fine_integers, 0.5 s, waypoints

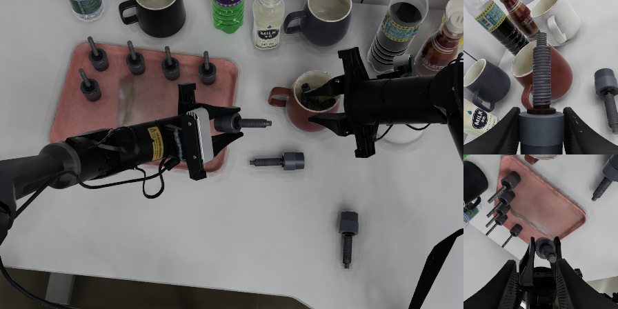R 374 -105 209, 20 68 -71, -80 -30 -52, 28. L 367 14 130, 48 -78 -40, -80 -20 -57, 32. Camera 21 -26 950, 34 4 -94, 12 -99 0
37446,-10486,20889,-20561,11724,2180,2843,36742,1374,12968,16400,-18515,15988,3186

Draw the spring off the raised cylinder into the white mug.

35364,-1967,20441,-18509,9923,4881,2817,36666,4927,15616,14644,-17352,16996,1770
